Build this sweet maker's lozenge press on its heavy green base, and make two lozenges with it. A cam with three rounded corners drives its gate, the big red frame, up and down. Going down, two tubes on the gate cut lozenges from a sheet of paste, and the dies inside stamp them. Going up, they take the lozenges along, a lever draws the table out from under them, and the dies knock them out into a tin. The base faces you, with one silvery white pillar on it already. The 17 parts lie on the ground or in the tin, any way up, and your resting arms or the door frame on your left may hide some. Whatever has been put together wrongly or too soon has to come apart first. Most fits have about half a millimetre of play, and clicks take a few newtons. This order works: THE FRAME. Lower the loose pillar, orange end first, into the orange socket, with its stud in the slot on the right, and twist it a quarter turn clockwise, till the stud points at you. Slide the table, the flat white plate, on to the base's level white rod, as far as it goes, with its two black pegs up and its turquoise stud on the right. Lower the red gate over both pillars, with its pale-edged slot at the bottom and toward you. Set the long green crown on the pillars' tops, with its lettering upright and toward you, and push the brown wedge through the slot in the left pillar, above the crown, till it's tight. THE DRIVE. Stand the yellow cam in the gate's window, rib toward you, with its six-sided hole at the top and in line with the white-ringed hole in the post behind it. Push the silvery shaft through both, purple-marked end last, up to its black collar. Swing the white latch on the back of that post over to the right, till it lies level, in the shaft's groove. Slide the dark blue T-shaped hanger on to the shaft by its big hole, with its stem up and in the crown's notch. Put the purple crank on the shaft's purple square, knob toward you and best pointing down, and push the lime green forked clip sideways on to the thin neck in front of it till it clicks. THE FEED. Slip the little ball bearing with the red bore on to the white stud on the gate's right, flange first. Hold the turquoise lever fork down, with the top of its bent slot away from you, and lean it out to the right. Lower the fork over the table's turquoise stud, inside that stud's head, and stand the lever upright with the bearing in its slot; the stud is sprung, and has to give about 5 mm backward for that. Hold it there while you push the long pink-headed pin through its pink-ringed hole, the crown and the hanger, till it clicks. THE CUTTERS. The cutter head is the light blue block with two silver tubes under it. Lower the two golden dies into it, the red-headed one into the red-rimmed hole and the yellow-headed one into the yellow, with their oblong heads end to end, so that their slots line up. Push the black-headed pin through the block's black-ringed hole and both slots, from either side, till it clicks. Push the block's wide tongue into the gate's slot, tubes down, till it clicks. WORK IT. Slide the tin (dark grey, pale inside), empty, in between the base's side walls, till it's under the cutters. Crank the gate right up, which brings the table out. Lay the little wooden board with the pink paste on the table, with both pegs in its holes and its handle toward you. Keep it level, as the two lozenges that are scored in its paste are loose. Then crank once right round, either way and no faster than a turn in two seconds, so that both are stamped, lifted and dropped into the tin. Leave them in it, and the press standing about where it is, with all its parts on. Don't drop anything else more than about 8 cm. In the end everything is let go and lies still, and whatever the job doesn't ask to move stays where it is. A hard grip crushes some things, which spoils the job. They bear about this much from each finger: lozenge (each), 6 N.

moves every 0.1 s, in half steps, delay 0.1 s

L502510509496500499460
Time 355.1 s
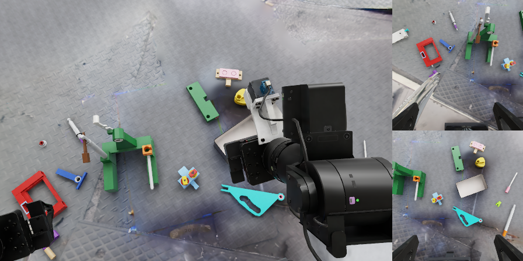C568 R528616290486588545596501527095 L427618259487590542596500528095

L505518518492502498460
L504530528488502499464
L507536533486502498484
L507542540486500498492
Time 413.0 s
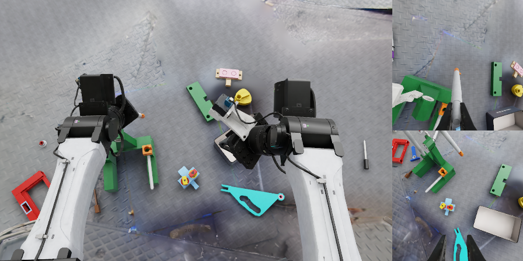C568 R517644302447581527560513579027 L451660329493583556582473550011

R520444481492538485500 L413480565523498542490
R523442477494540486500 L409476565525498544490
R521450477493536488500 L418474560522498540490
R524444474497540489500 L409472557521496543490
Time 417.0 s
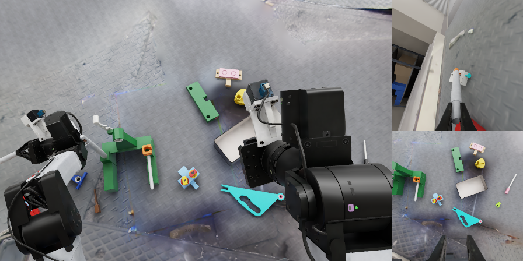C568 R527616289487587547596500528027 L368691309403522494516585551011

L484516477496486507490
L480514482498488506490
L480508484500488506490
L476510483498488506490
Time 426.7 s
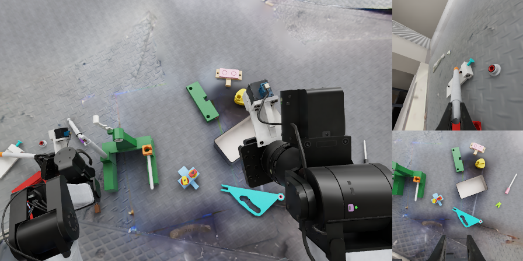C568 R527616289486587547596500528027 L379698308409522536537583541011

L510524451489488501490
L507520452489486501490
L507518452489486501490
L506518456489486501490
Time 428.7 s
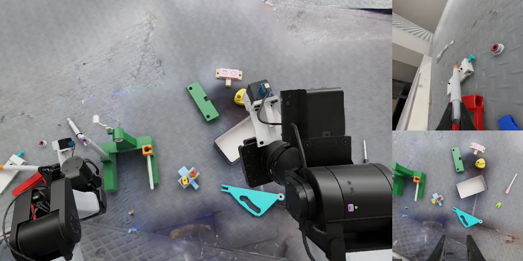C568 R527616289486587547596500528027 L383699299407522530534585541011

L499510498
L499510498
L499508498
L499508498
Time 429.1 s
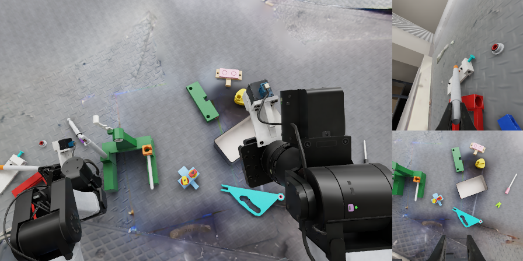C568 R527616289486587547596500528027 L383699299407522530533585541011

L498508499
L498508499
L498506499
L499506498
L501506498
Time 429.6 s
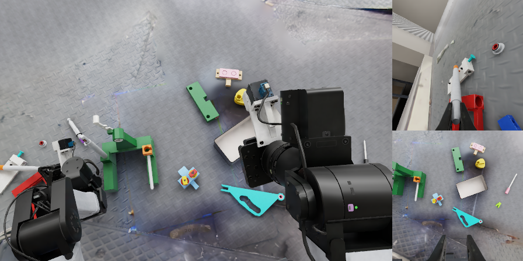C568 R527616289486587547596500528027 L382699299407522530533585542011

L500506500
L502506501
L502506501
L502506499
L502506499
L502504499
L502504499
L502504499
L501492502
L501482504497500497490
L500470506
L499460510497498497490
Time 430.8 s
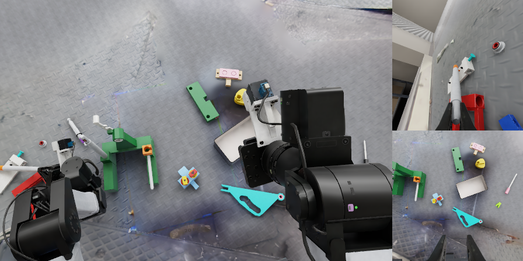C568 R527616289486587547596500528027 L382699299407523529534585540011

L500458521501500498490
L503458532504504501490
L503458549510508503490
L508460560512514503490
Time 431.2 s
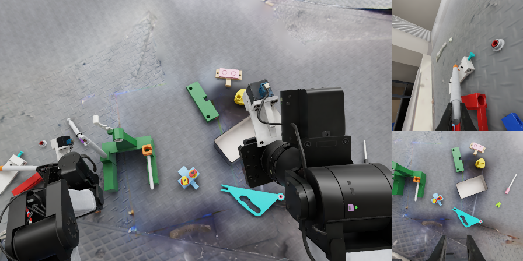C568 R527616289486587547596500528027 L381698299407527527535587535011

L508466560514514502490
L511472557516514502490
L512480553518514501490
L514486552518516501490
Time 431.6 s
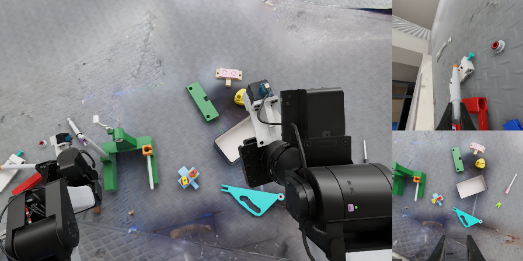C568 R527616289486587547596500528027 L381698301407527526535588533011

L515492550519516499490
L517498549517516499490
L525496543518518497490
L534494535516518496490
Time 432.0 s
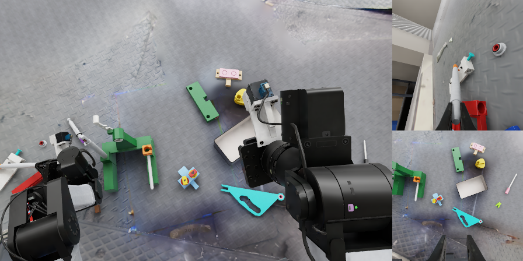C568 R527616289486587547596500528027 L380699302407526525534588534011

L542492529514520496490
L547492524514520494490
L550488523514520494490
L554486524512518493490
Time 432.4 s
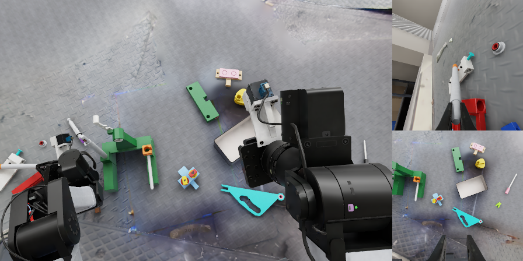C568 R527616289486587547596500528027 L381699300407526526534587536011

L554484522512520493490
L552482521512520493490
L550480521512520493490
L547480524514520494490
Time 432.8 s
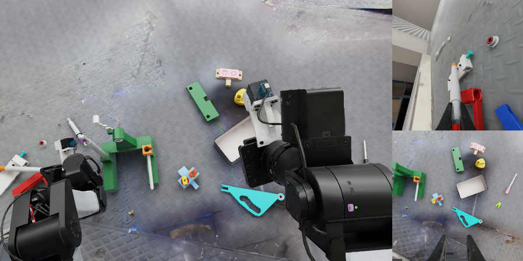C568 R527616289486587547596500528027 L385699298408527528536587534011

L542480527514518496490
L542478529514518496490
L542476529514520496490
L542476527514520494490
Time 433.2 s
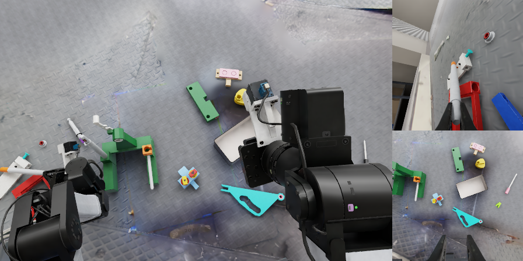C568 R527616289486587547596500528027 L387700295409528529537587533012

L539476532514518496490
L533476538516518496490
L530476540516516496490
L530476542516516496490
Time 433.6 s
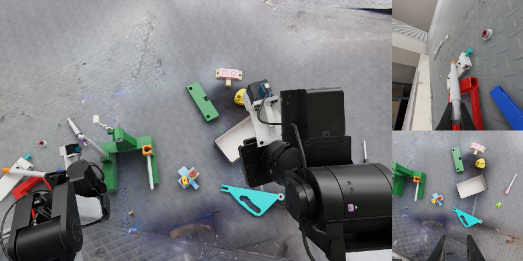C568 R527616289486587547596500528027 L388700294409529530538586533012

L530476542516516496490
L530476542516516496490
L528476539515516498490
L521480535513514498490
L512482530513512498490
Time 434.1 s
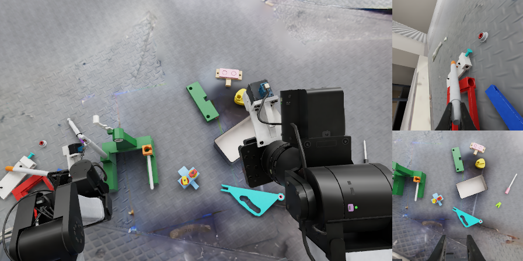C568 R527616289486587547596500528027 L391699295410530532540586532012

L505482524511510499490
L503484520510506501490
L500486515508504500490
L497488510
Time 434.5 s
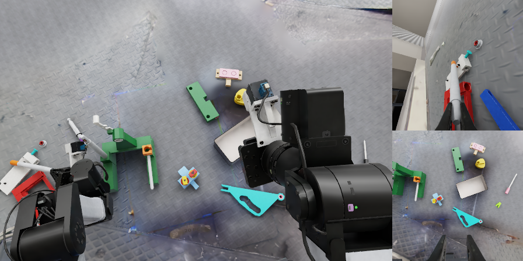C568 R527616289486587547596500528027 L392699297412530537543584533012

L496490505
L495490503
L494492500
L494492498
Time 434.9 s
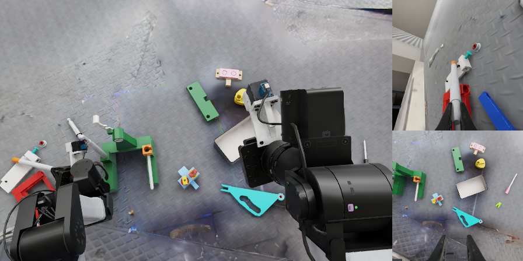C568 R527616289486587547596500528027 L393698299413530539544583533012

L494492498
L494492498
L494494498
L496492499
L494494498
L494494498
L494494498
L497494497
L497494497
L497494497
L498494491504502499490
L501494484508506494490
L504494478511510491490
L507494477514512487490
L507496477515512485490
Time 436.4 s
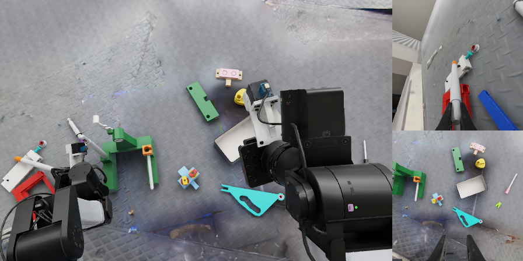C568 R527616289486587547596500528027 L394697297415532543547581533011

L511498476515514485490
L515498475515516484490
L520498474515520484490
L527498479513522483490
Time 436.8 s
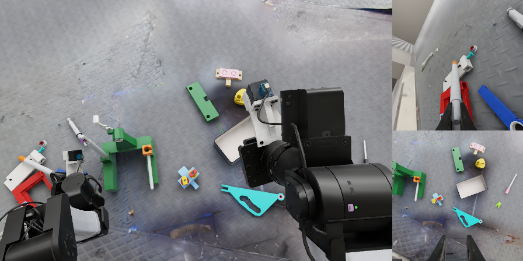C568 R527616289486587547596500528027 L395696294421534551555576535011

L532500484511524484490
L534502491506524487490
L532504497505522491490
L530506498502518492490
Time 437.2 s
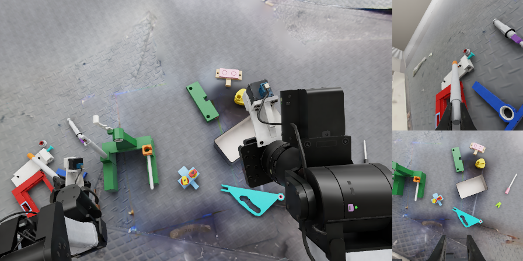C568 R527616289486587547596500528027 L398695292429536561563571532011

L526506497499516496490
L524506496499512498490
L522506496498512499490
L518508495496510499490
